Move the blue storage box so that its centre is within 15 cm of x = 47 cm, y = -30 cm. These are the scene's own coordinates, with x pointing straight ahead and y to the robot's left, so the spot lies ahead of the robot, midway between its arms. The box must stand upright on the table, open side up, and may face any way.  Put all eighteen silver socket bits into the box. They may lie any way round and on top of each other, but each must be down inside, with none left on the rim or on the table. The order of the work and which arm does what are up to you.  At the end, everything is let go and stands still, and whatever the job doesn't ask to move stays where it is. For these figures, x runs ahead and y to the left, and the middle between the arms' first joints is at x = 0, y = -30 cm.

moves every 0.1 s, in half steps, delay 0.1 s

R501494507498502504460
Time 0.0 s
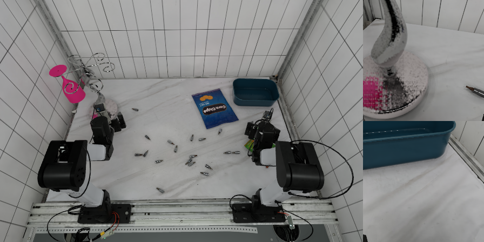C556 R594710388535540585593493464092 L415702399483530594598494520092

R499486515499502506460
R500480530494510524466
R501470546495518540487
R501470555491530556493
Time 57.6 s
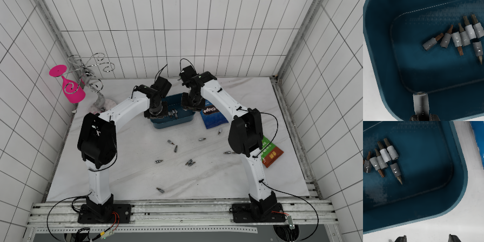C556 R513696397486597521597518483033 L474705401500594535600501497009

R615480389470574502500 L543560595496572503492
R615488389472574501500 L539560584502568501492
R611500391475574500500 L529550556503554499492
R610510393478574500500 L523540537505540498492
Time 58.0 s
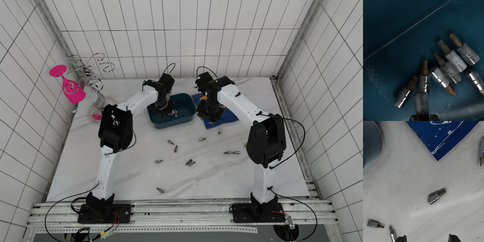C556 R530696380492599510585512448033 L479720412508596526594502465009

R604532397480574496500 L516510526511524497516
R599548403480574494500 L509500521510512498516
R579572424482568491500 L506454519513510498525
R563586445485564490500 L503412520515512497512
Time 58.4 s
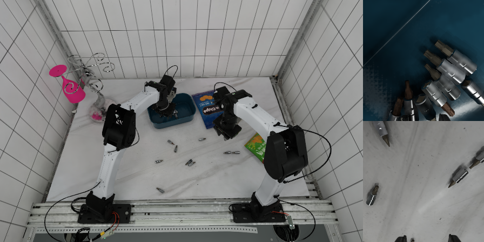C556 R546704363498600498561500421033 L480722413511596524590501456029

R535578476491548491500 L498378490513524500506
R519564499497534492500 L494354461510536503500
R509534514503520495500 L481366407503546508500
R508522511500512496500 L475374372500554509500
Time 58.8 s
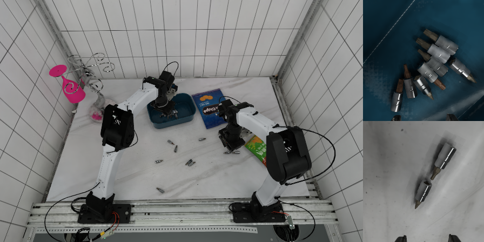C556 R550715360500600494545495411033 L479711408511597521583502444035

R510510503498506495500 L472404347498558508500
R512508499498504495500 L477430341499562506500
R511506497496504495500 L481462348500562504500
R512508495496502495500 L483480353502562501500
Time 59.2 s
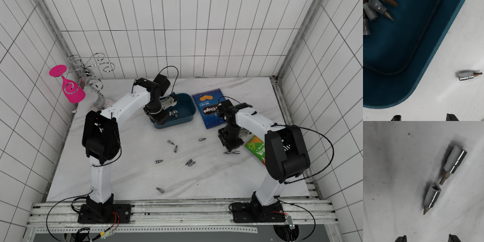C556 R549715361499600495543496410033 L473701381510599509563501423035

R513506493496502495500 L484502358503562499500
R513506493496502495500 L487516366505562496500
R513506493494502495500 L496536392506558492500
R513506493494502495500 L502552415508554489500
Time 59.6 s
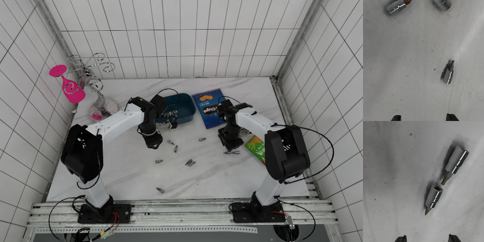C556 R549715361499600496543496410033 L468707354507600497537495407035

R513506493494502495500 L512556461509538487500
R513506493494502495500 L518552496509526487500
R513506493494502495500 L526524523514514487500
R513504493496502495500 L524508526514508487500
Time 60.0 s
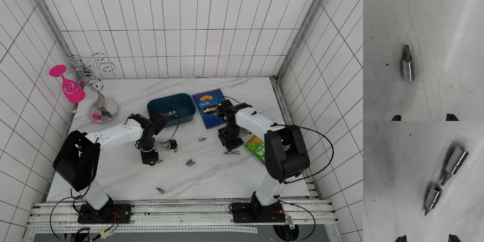C556 R550716361500600495542495410033 L467716347508599493522492403035

R511502492 L518500521512504490500
R507500495 L515496515509504491500
R504500493 L511496513508502493500
R504500493 L511496510508502493500
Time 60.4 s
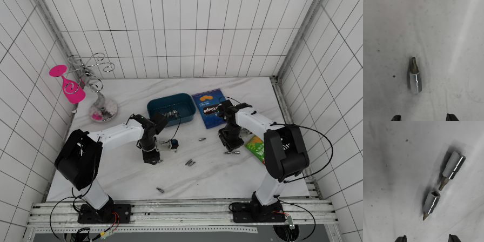C556 R550716361501600495542495409033 L468717348509599494520493402035

R504500493 L511496510508502493500
R504500493 L510496512508500493500
R504500493 L511496510507500495500
R504500493 L509496509507500495500
R504500493 L509496509507500495500
R503500495 L509496509507500495500
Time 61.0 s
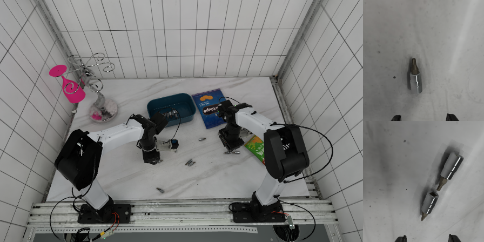C556 R551716360501600494542494409033 L468717348510599495520493402035

L509496509507500495500
L509496509507500495500
L507496508507500495500
L505496507506500497500
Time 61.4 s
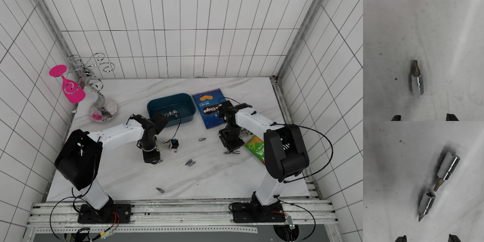C556 R551716360502600493542493409033 L469717349511599496520494402035

L506494505505500496500
L504492505
L503492504
L503492504
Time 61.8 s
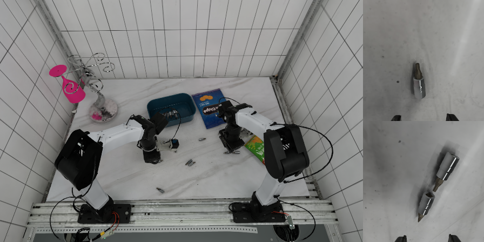C556 R551716360502600493542493409033 L469717349511599496520494402035

L503492504
L504492502
L504492502
L503492504
L503492504
R504514500502504501500 L504508502505500496500
R510530498504506500500 L504526500507500495500
R512542504508510502500 L506536501508500493500
R506542514512510504500 L512534507511500492500
R499532524516508504500 L515526515512500490500
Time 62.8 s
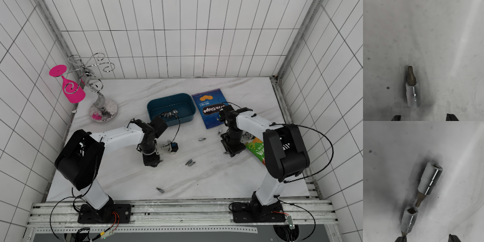C556 R554722356502600491538490408033 L468723347512599497519495402035

R492526528518504505500 L516522517512500490500
R492524523515502506500 L513516514509498491500
R495524518512502504500 L511514513509498491500
R495520513508502502500 L509510509507498495495
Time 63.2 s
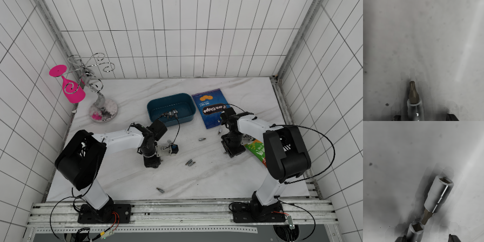C556 R554725357501600496537496407033 L469726348515599501519498402035

R492512519508502502500 L507506508505498496495
R492508520508502502467 L506506505502498496467
R492506520508500502467 L507504504502500496470
R493506517505500503486 L505504503501500498488
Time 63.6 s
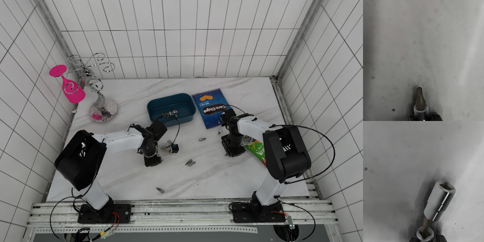C556 R554726359500600498537498407010 L470726349516599503519500402011

R494506515504500502491 L504504500499500497490
R493506512504500502491 L504504500499500497490
R493506512504500502491 L504504500499500497490
R493506512 L503504499
R494506511 L503504499
R494506511 L503504499
R494506511 L503504499
R494506511 L503504499
R494506511 L503504499
R494506511 L503504499
R495506509 L503504499
R496504507 L505504498
R496504507 L505504498
R496504507 L504504500
R496504507 L503504499
R496504507 L503504499
R496504507 L503504499
R496504507 L504504500
R496504507 L505504498
R496504507 L505504498
R496504507 L504504500
R496504507 L505482507502500496490
R496504507 L506460514505500496490
R496504507 L505438537505504498490
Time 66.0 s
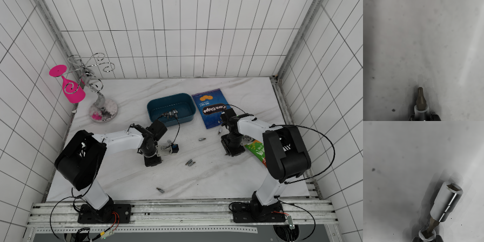C556 R553726359500600498536499407010 L470726349516599503519500402011

R496504507 L505414559506508501490
R496504507 L504398595512512504490
R496504507 L496402606509516509490
R496504507 L489418612506520514490
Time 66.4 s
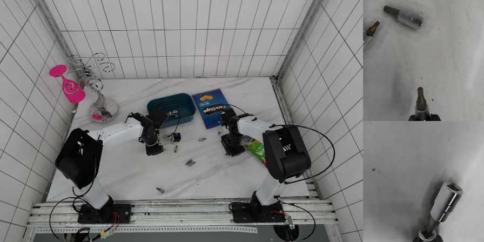C556 R553726359500600498536499407010 L474712363520598509515506401011

R497504505 L485428614505522516490
R497504505 L482438620506524519490
R497504505 L483448622506524519490
R496504507 L483468627506524519490
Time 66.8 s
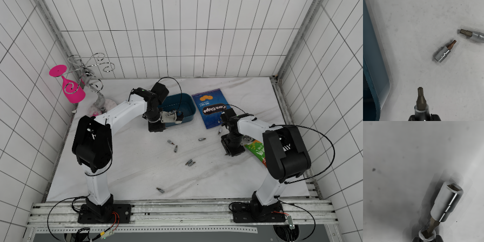C556 R553726359500600498536499407010 L476702386519598512506511401011

R497504505 L483484627505522521490
R497504505 L482518620505522521490
R497504505 L482546611504522522490
R497504505 L481578578502522522490
